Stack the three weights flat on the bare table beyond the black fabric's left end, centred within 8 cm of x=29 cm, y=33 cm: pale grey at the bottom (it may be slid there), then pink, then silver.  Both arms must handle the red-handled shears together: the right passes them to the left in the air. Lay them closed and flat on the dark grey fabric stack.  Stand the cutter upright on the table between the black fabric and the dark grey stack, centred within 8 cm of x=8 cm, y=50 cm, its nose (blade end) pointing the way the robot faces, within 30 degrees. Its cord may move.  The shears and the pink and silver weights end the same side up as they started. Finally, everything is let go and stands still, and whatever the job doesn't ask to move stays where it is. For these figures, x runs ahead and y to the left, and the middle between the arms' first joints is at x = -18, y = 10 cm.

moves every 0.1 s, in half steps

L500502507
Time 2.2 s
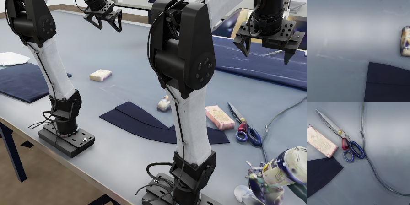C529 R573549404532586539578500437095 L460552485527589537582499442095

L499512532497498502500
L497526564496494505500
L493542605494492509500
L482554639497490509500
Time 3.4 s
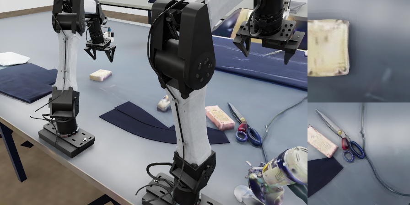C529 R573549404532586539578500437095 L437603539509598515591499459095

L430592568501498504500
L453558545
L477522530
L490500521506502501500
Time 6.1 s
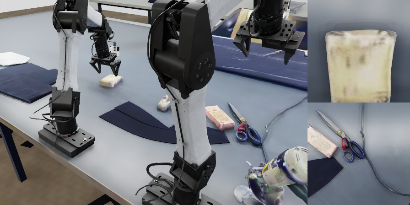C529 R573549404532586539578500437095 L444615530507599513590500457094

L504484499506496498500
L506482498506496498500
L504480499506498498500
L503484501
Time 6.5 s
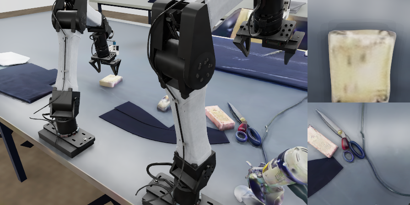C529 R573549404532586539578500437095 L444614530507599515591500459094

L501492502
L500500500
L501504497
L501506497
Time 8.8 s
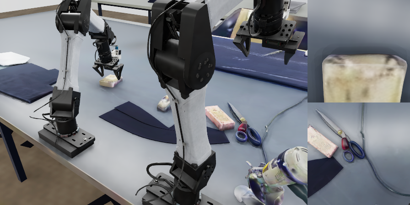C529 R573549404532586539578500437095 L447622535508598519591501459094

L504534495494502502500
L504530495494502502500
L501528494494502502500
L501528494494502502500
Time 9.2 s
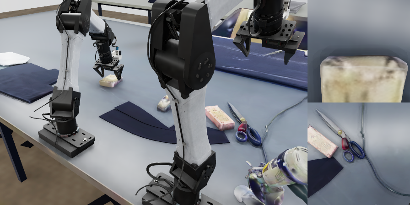C529 R573549404532586539578500437095 L447623535508598519591501459094

L501528494494502502500
L501524494
L502514496
L502504499
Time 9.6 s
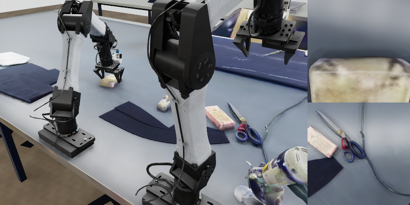C529 R573549404532586539578500437095 L447626534507598516591500459094

hold
hold
hold
L500500500500500500460
L500500500500500500460
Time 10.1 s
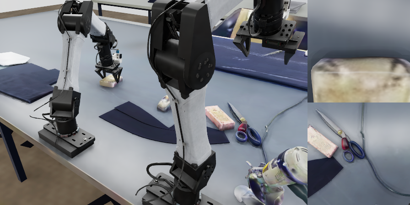C529 R573549404532586539578500437095 L447626534506598516591501459076

L500500500500500500460
L502500499499500498460
L502498499499500498460
hold
L505478516509500496490
L509456532518500495490
L511424543524502493490
L514394553531502492490
L519366550531502492490
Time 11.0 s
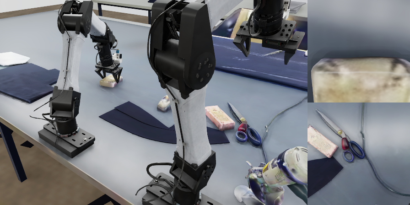C529 R573549404532586539578500437095 L447626534506599515591501459076

L519368550531502492490
L525344548533504492490
L523354549535504491490
L519362547535504491490
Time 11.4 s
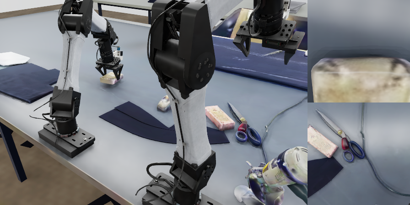C529 R573549404532586539578500437095 L448622534506599514591500458076

L544366538537512490490
L540370538537510490490
L564362532537518490490
L553362537538514489490
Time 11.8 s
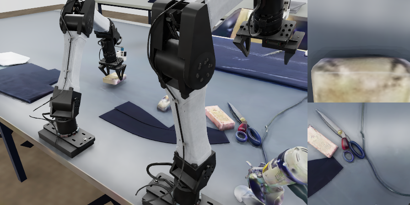C529 R573549404532586539578500437095 L453622532507599511588500453076

L539362541538510489490
L523364549540504488490
L514366553540502488490
L510366556541500490490
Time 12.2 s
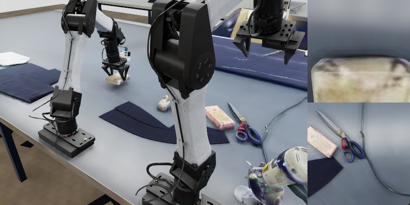C529 R573549404532586539578500437095 L456622530508599511586499450076

L510366556541500490490
L526368547538504489490
L552386528534514490490
L576420503523522492490
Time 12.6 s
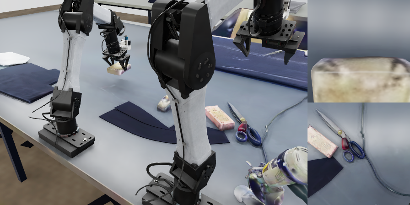C529 R573549404532586539578500437095 L458609536511597523585503448076

L592454483514528496490
L605470474509532496490
L605472474508532494490
L598470481510528493490
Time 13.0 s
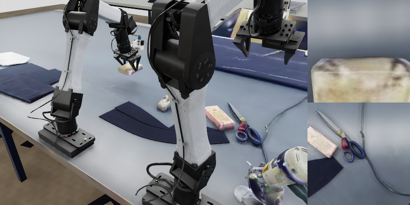C529 R573549404532586539578500437095 L473608530514597520576502435076

L591468485511528495490
L592470490513528494490
L593474489510528493490
L597486486508528494490
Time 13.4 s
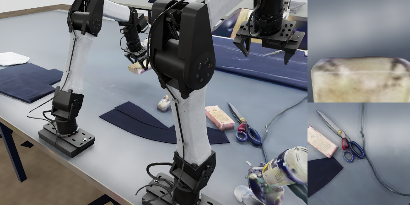C529 R573549404532586539578500437095 L486605526518596521566504425076

L600498484507528496490
L585510487504524495490
L559526495502516496490
L537536505502510496490
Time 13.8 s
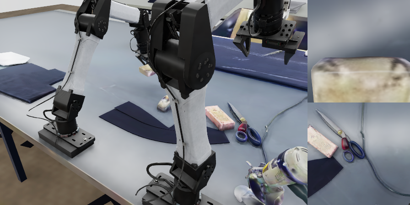C529 R573549404532586539578500437095 L498606521521596518556503417076

L522542515505504497490
L516548521507502496490
L515550519508500494490
L513552516507500496490
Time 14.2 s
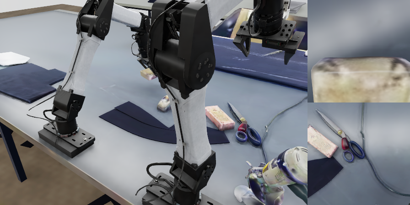C529 R573549404532586539578500437095 L499610522521596518555503416076

L512544514505500497490
L513536516505500497490
L506540508502500499490
L498552497498500504490
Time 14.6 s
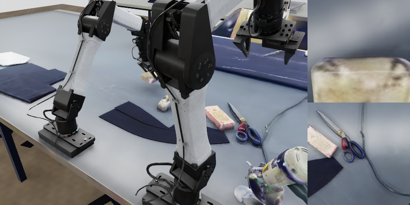C529 R573549404532586539578500437095 L499615522521596517555503416076

L485572481489500509490
L475590469481500515490
L478576474484500513520
L483552482489500509520
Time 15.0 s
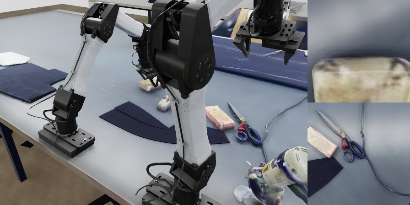C529 R573549404532586539578500437095 L497623520517598511555500416085

L490528488496500505517
L486530483493500507500
L483534478491500508500
L479538476488500510500
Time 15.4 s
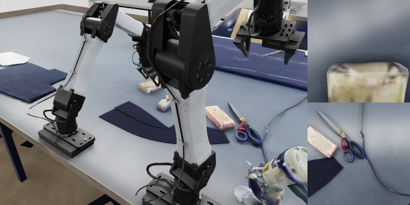C529 R573549404532586539578500437095 L498622521519597514554502416094

L474512472488500510500
L470486469489498509500
L466442467489498509500
L463400469493498507500
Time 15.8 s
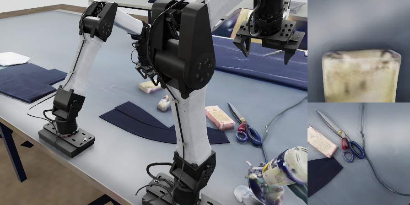C529 R573549404532586539578500437095 L496620519517598511554500416094

L466392477496498505500
L469406482
L471454481493498507500
L475492480489500509500
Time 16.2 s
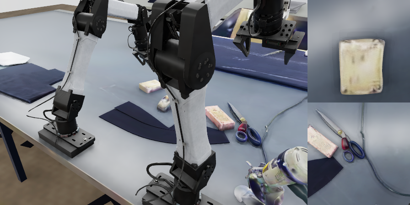C529 R573549404532586539578500437095 L494602518518597513554501416094

L479512483489500509500
L483514489493498507500
L487512494494498506500
L488512496494498506500
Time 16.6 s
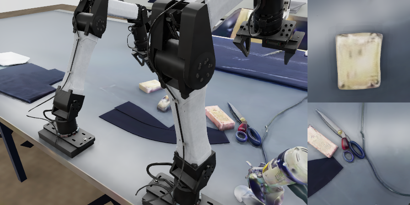C529 R573549404532586539578500437095 L493603516517598511554500416094

L489510495496498505500
L492510498
L496510501
L497508499
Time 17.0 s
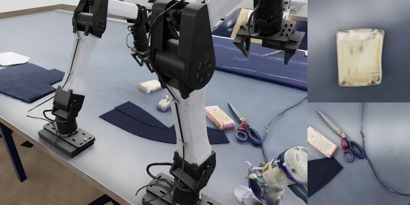C529 R573549404532586539578500437095 L492603516515598511555501416094

L499508498
L501508497
L501508497
L501508497
L501508497
L501508497
L501508497
L502506499
L500504500
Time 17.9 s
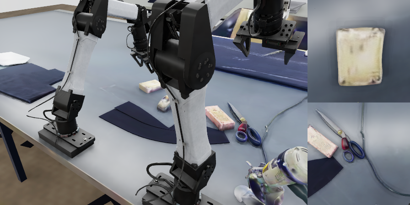C529 R573549404532586539578500437095 L492603516515598510555501416094

L501504502
hold
hold
hold
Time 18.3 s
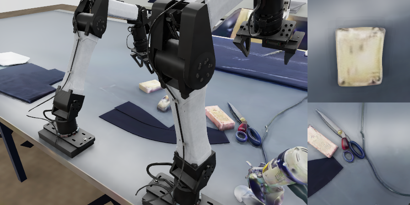C529 R573549404532586539578500437095 L492604516514598510555500416094

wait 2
L503498501
L511498498499498498500
L520500494499492498500
L532498491497488499500
L547496488499482498500
L563492482498478497500
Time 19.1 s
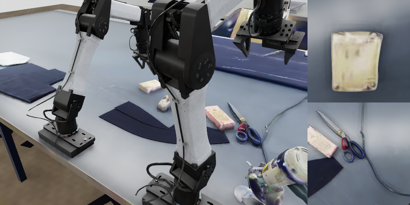C529 R573549404532586539578500437095 L496605515514599509559499420094

L569492474496474498500
L574492470496468498500
L575494465494462499500
L579496457494458499500
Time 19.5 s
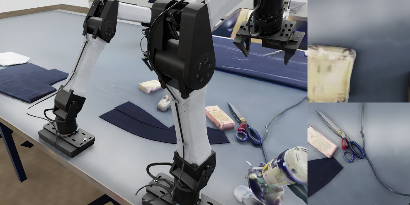C529 R573549404532586539578500437095 L506606511514599509567497426094

L582498450494454499500
L585498444493452497500
L586500438493450497500
L586500434493448497500
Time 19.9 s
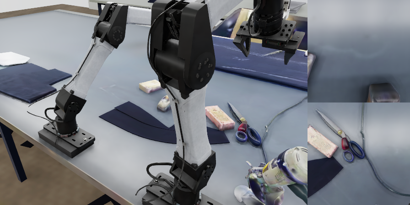C529 R573549404532586539578500437095 L523607501514599508581493442094

L585500429494446499500
L581502423496444498500
L577502418496442498500
L571504412496442498500
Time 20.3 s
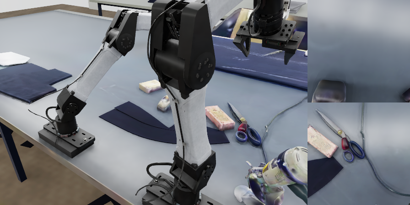C529 R573549404532586539578500437095 L538609487514599509592491462094

L570502413495442496500
L563504410495444496500
L556506410496444498500
L549506410498446497500
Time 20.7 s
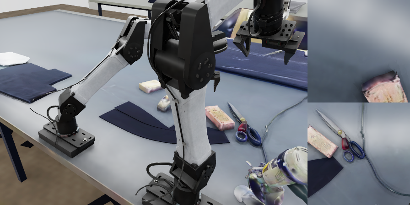C529 R573549404532586539578500437095 L549610474515599509598487482094

L542506412498448497500
L534506417498452497500
L531504424498454497500
L526504430499458498500
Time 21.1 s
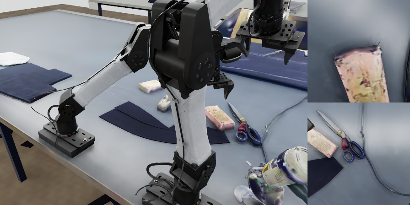C529 R573549404532587539578500437095 L557612459515598510599484503094

L519504437501462497500
L511504445500466500500
L505502456501472502500
L503502469503478501500
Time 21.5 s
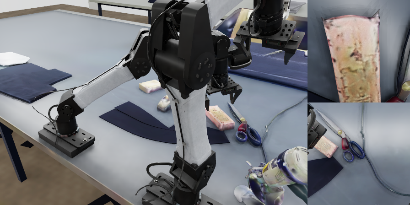C529 R573549404532587539578500437095 L562613449517598511597482517094

L497502481504484502500
L492498491504488502500
L491500497503492505500
L490498499503496505500
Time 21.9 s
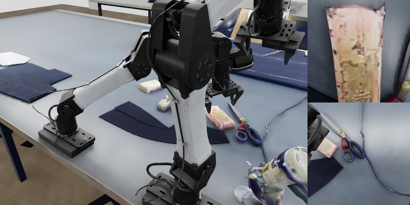C529 R573549404532587539578500437095 L563613447517598512595481524094

L492496498
L490498499
L492498498
L492498498
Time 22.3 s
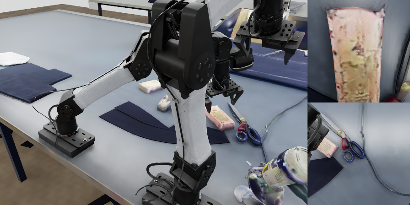C529 R573549404532587539578500437095 L562613447516598513595482524094

L493496497
L498496497
L499496498
hold
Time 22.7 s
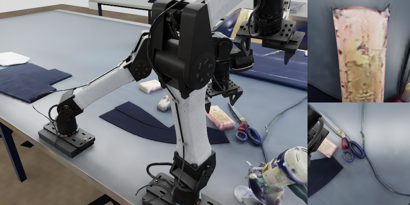C529 R573549404532587539578500437095 L562613447514598513596483524094

L503496501
L503496501
L503496501
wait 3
L501498502500504500500
L501498502500510500500
L501500502499526503500
L499504503499538506500
L498504501499550506500
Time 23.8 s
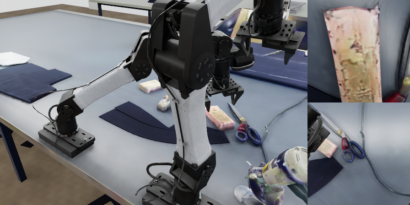C529 R573549404532587539578500437095 L562612447516598513598482513094

L499510498498556508500
L497516502498560508500
L494514506498560508500
L496516508498562508500
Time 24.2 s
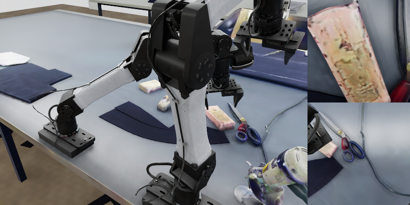C529 R573549404532587539578500437095 L562612446516598509598485487094

L496516508500562507500
L496516505500562507500
L496516505502562506500
L496518505502562506500
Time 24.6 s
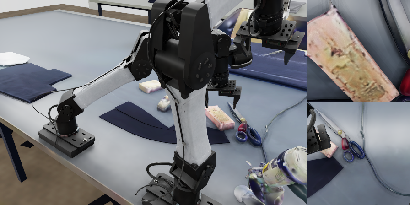C529 R573549404532587539578500437095 L562612446516599507592488463094

L497518507503562505500
L497518507503562505500
L497518507503562505500
L498516508505562504500
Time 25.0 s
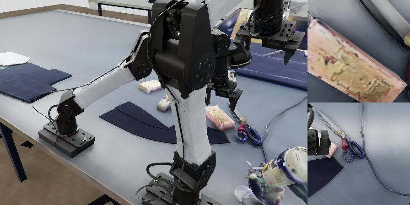C529 R573549404532587539578500437095 L561613447515599505576492435094

L498518508505562504500
L498518508505562504500
L500518507505562504500
L500518507505562504500
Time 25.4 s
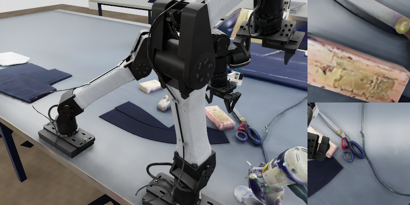C529 R573549404532587539578500437095 L561613447515599505557495418094

L501518509507562503500
L501518509507560503500
L501516509507560503500
L501518509507560503500
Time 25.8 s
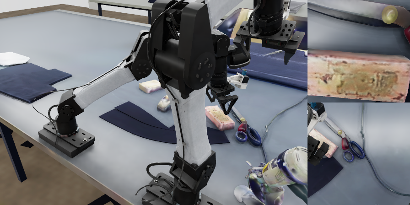C529 R573549404532587539578500437095 L560613448515599505528501404094

L501518509507562503500
L502518511507562503500
L502520511507562503500
L502520511504562502500
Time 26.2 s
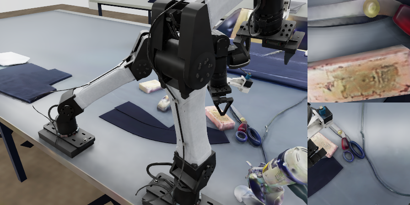C529 R573549404532587539578500437095 L560614449514599506500506400094

L504518509504560502500
L504514509503560501500
L502514506503562501500
L501512504503562501500
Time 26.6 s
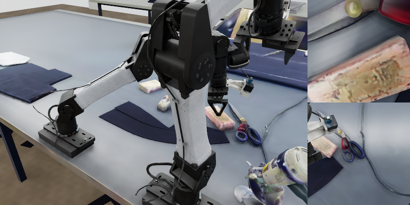C529 R573549404532587539578500437095 L560615450515599505472509404094

L501514504501562502500
L502512503500562500500
L502512503499562498500
L499516503499562498500
